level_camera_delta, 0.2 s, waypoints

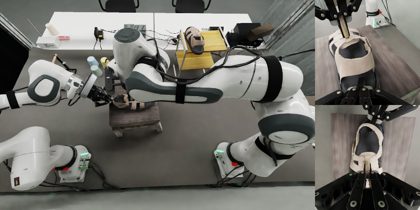R -129 576 295, -14 99 -3, -20 0 98, 5. L -229 628 287, 77 62 -18, -25 2 -97, 1. Camera 932, 2 92 40, 100 -2 0

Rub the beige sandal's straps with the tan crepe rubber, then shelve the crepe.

R518510508500501500495 L498530501499500506499
